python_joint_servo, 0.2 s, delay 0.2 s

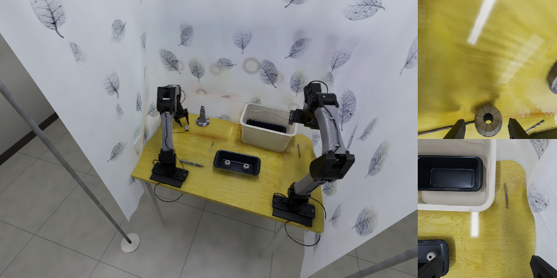R joints 16 77 99 -85 8 13, 269 -272 309, 45 0 -89, 2 -100 1, 92. L joints 17 129 100 -76 18 -7, 369 393 33, -14 -36 -92, 47 -84 26, 47. Camera -570 -74 998, 65 21 -73, 31 -95 0
right.servo_j([0.278, 1.339, 1.725, -1.490, 0.133, 0.232])
right.gripper.move(0.092)
left.servo_j([0.304, 2.247, 1.754, -1.318, 0.322, -0.127])
left.gripper.move(0.047)

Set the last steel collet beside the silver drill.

left.servo_j([0.291, 2.252, 1.710, -1.297, 0.332, -0.156])
left.gripper.move(0.045)
